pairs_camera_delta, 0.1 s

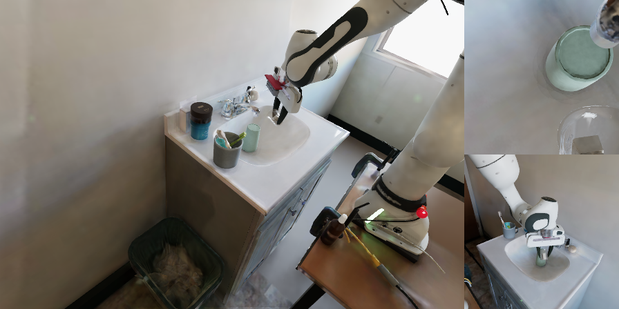R 182 -147 1025, -17 74 65, -25 -67 70, 44. Camera 579, 15 -73 -66

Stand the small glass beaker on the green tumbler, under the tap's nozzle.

position x=+1 y=-5 z=+6 rotation rx=+0.8 ry=+2.6 rz=-0.3 grip=-6
